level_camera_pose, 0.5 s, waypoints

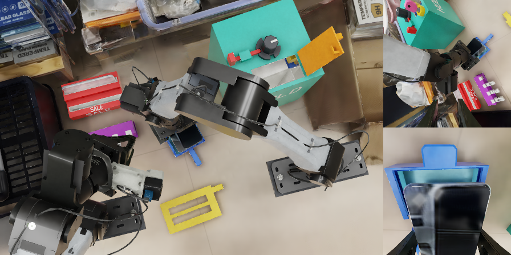R -33 1114 200, 13 99 0, 86 -11 50, 73. L -117 812 105, 44 73 52, -21 65 -73, 26. Camera 1157, 0 99 17, 100 0 0
R492779300513599500586489550073 L471703276544573552479565427026

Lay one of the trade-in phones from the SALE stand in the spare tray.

R490780300510599500587491549032
